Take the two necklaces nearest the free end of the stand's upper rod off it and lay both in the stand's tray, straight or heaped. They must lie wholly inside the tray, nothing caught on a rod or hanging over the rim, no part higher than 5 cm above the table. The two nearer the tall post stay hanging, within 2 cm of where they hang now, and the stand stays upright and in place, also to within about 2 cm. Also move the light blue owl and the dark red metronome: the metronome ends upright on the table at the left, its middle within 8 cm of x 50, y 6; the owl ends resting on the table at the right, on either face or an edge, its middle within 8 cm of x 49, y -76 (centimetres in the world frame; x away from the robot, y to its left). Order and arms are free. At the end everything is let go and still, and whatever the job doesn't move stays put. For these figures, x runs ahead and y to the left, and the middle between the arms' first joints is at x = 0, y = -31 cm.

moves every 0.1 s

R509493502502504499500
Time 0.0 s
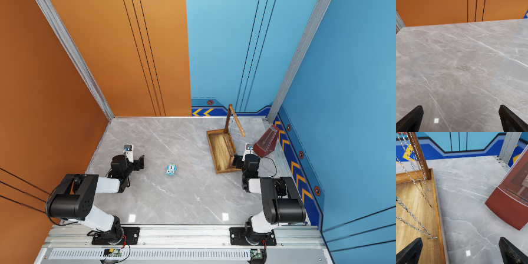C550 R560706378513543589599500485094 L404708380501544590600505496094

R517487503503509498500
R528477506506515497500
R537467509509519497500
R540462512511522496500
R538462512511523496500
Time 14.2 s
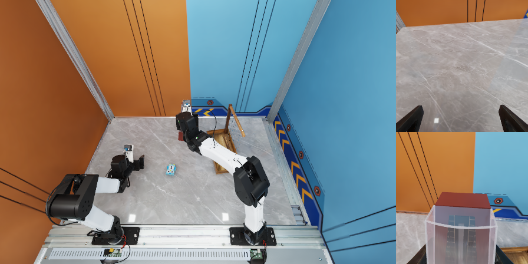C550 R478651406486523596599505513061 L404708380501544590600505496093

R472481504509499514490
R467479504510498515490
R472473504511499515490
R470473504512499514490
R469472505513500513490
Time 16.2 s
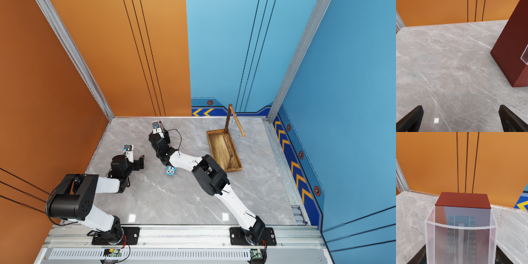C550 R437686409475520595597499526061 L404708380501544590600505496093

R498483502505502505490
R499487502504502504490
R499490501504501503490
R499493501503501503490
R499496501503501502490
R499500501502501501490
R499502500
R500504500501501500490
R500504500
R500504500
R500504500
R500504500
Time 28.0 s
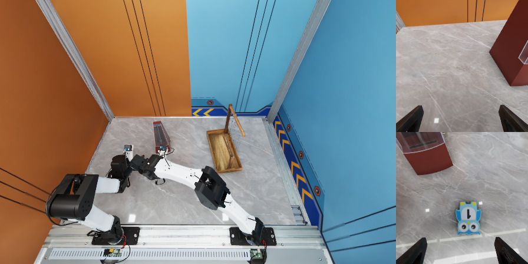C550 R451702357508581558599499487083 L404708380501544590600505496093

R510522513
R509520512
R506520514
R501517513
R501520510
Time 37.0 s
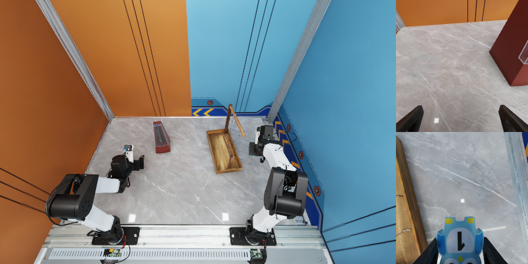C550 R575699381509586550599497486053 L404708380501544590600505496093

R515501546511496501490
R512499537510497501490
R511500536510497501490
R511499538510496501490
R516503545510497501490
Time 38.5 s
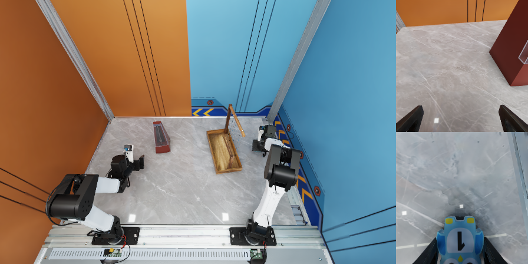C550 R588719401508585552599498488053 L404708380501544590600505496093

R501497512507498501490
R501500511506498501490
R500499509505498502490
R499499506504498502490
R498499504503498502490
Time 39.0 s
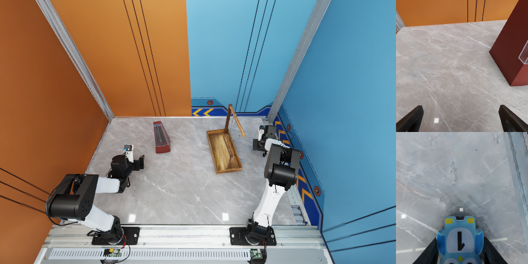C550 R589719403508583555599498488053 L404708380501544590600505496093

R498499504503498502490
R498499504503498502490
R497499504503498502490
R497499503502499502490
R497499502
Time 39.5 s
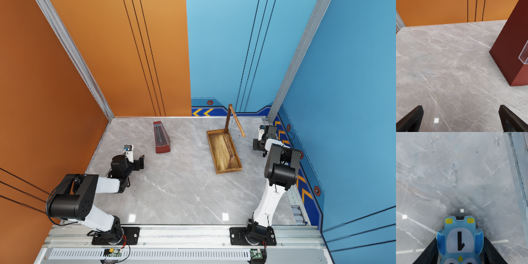C550 R589719403507582556599499489053 L404708380501544590600505496093

R498499501
R498499501
R499499500
R499499500
hold
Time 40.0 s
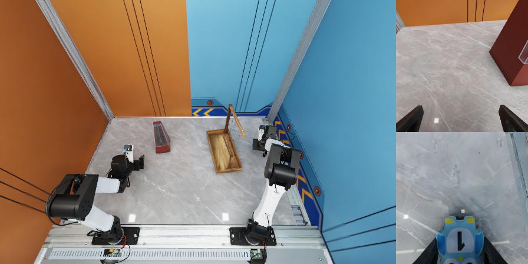C550 R589719404506582557599500490053 L404708380501544590600505496093

R500499500501500500522
R500499500500500500522
R500499500500500500520
R501498500
R501497500
R500497500
R500498500
R500498500
R501498500
R500498500
R500498500
R500498500
R500498500
R501498500
R501498501
R500498501
R501497501
R501497501
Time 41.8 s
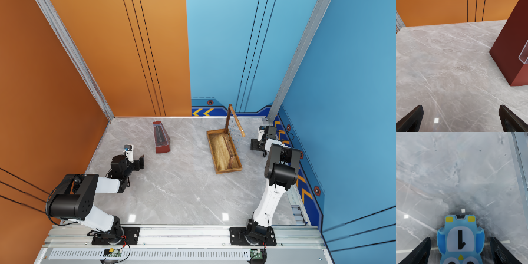C550 R589720403506582557599500490074 L404708380501544590600505496093

R501497501
R501497501
R501497502
R501497502
R501497501
R501497501
R501497502
R501497501
R500498501
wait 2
R500486497 L509494500501499500500
R499474495 L519488499501497499500
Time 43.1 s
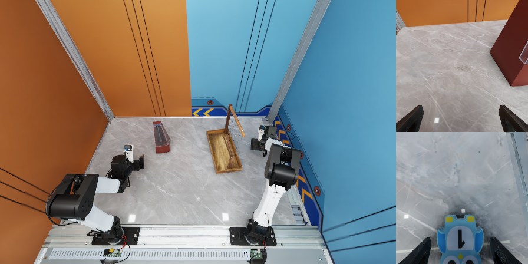C550 R589718403506582557599500490074 L406708380501545590600506496093

R497457490 L534476499503494499500
R495446486 L544465500504491498500
R492457484502496502496 L540464501504488498500
R489474484503492505500 L530470500503485498500
R487491484503488508500 L521478497501484498500
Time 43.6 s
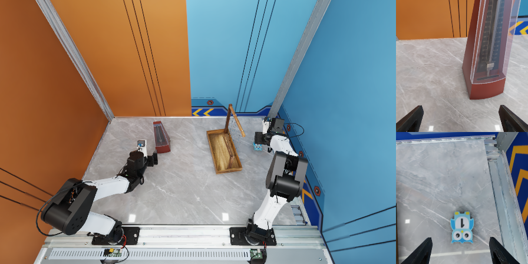C550 R588697400504577564600501492071 L426696381500539592600504499093

R483503482502485509495 L520480496500485499500
R479503482503484509495 L522477497501486499500
R477498485504483509500 L523476498502486499500
R474490485508480510495 L520480497501487499500
R472487483510478511495 L517487497500488501500
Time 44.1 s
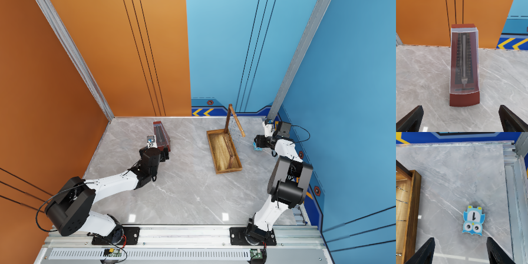C550 R583694395486572568599511509063 L440685380492534594600500508093

R470487480511477512492 L506496497498490502500
R468485481512476513494 L498502497498492502500
R467484481512475513492 L492505497498493502500
R467484480512475514495 L493504498498495502500
R466484478512474514493 L495503499498496502500
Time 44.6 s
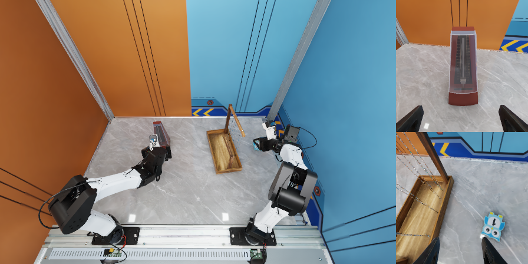C550 R576685389460558571592519536052 L441684380486535593599500515093

R465485476512474515495 L497503500499497502500
R465484474512474515492 L498501500
R466485474511475515494
R473490479508481512500
R475489481507483511495 L501498500
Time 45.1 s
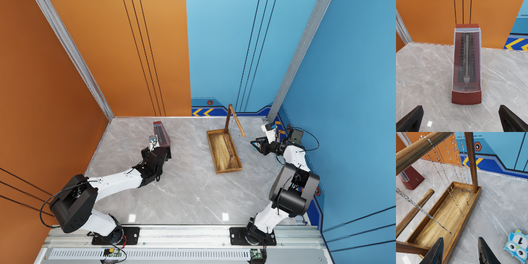C550 R567679382437542565577523560042 L440685379483536592599502517093

R479489484507485511495 L501499501
R481489485507486510500 L501499500
R484491487506487510500
R486494489504489509500
R488497490502490509500
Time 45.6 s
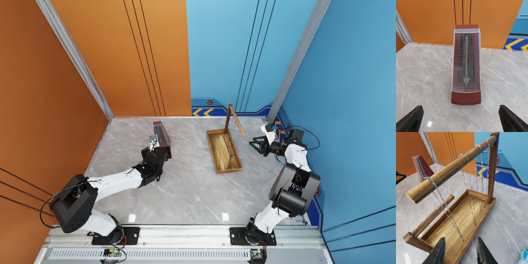C550 R563674378427533560567520571039 L441684379483536592599502517093

R489501490501491510500
R489502491500492510500
R489502491500492510500
R491502493499494509500
R493503495498495508500
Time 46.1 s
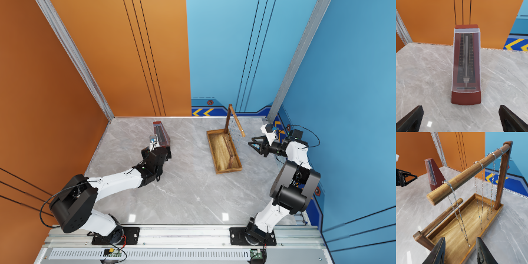C550 R560671376421527555560518578039 L441684379483536592599502517093

R494505496497497508500
R496506497497498507500
R496507498496498507500
R496507498496498507500
R497507499496499506500
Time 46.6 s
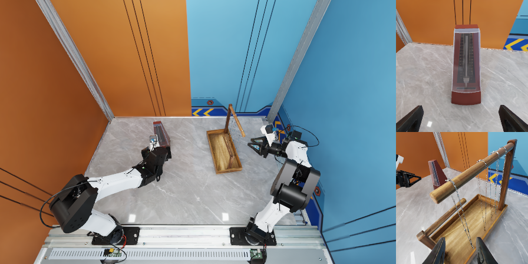C550 R559673375419525553558521579039 L441684379483536592599502517093

R498503499498500504500
hold
hold
hold
hold
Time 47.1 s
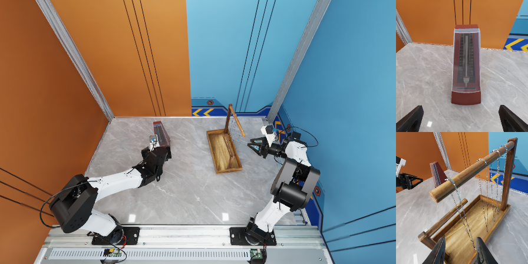C550 R559673375418523552557524579039 L441684379483536592599502517093

hold
hold
hold
hold
L500501514
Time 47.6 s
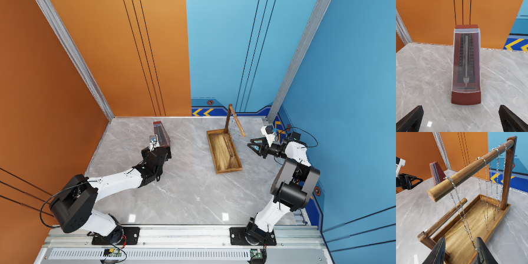C550 R559673375418523552557524579039 L441684380483535592599502517093

L500503528500501500500
L500505541
L496507546499503500500
L497506542499504500500
L498505539500504500500
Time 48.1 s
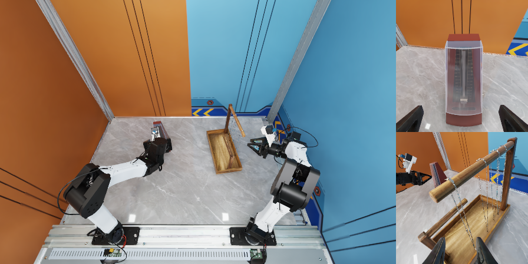C550 R559673375418523553557524579039 L440686394483536592598501517093

L500504534500504500500
L499505530500503500500
L498505524
L497505521
L497505518
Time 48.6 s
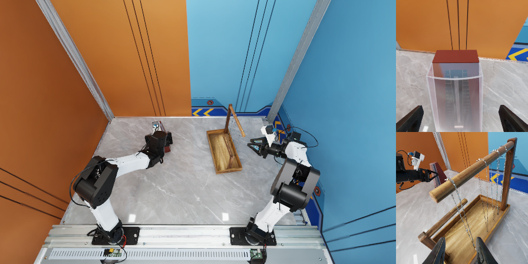C550 R559673375418523553557524579039 L440686404485535592599500516093

L496505516
L496505514
L496505513
L496506513
L496507513
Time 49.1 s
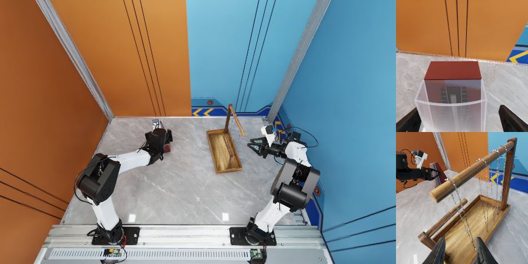C550 R559673375418523553557524579039 L440686408486535592599500515093

L496506511
L497506508
L497505506
L497505505
L497505505
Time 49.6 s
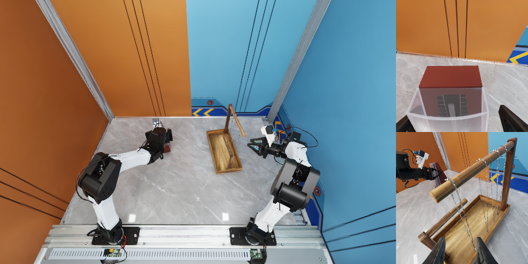C550 R559673375418523553557524579039 L440687409486535593599500515093

L497505504
L497505503
L498503502
hold
hold
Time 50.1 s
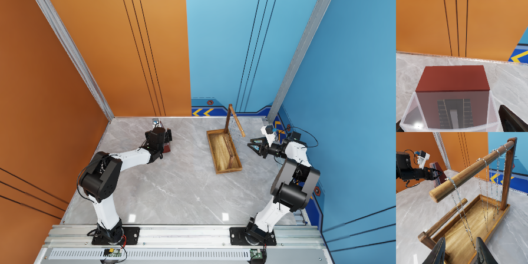C550 R559673375418523553557524579039 L439688410486536592599501514093

hold
hold
L499500500499500501460
L499501500499500501460
L500501500499500500460
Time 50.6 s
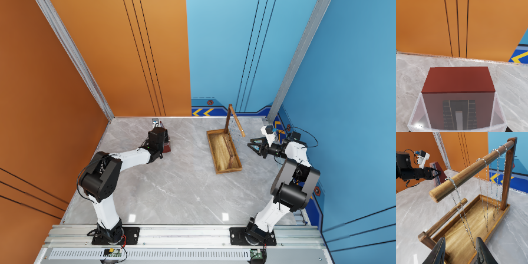C550 R559673375418523553557524579039 L439688411486536592599501515059

L501501499499501500460
L501501499499501500460
L501501499499500500460
hold
hold
hold
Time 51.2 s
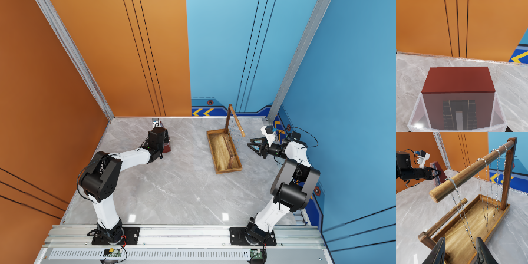C550 R559673375418523553557524579039 L439688411486536592599501515059

hold
L501488502504500498490
L502476505508499497490
L501456507511499495490
L500437508514499494490
L489422507514499494490
L488424506516498494490
